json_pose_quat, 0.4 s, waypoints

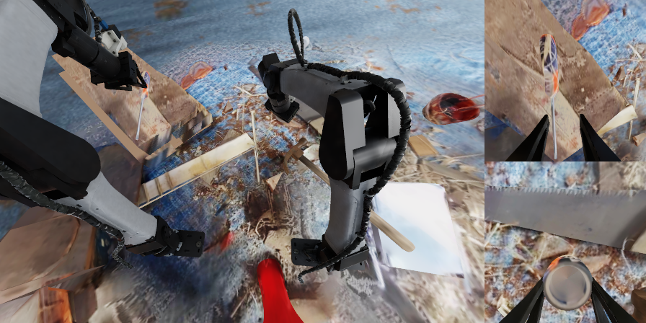R 464 -116 35, 29 -29 -91, -63 -77 4, 60. L 418 345 199, 33 -3 -94, 16 -98 9, 44. Camera 56 1 554, 37 5 -93, 6 -100 -3
{"right": {"position": [0.464, -0.116, 0.035], "rotation": [0.088, 0.922, -0.325, 0.191], "gripper": 0.060}, "left": {"position": [0.418, 0.345, 0.199], "rotation": [0.030, 0.982, 0.084, 0.164], "gripper": 0.044}}

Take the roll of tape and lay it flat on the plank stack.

{"right": {"position": [0.433, -0.092, 0.086], "rotation": [0.016, 0.946, -0.185, 0.265], "gripper": 0.020}, "left": {"position": [0.389, 0.284, 0.218], "rotation": [0.154, 0.973, 0.001, 0.175], "gripper": 0.045}}
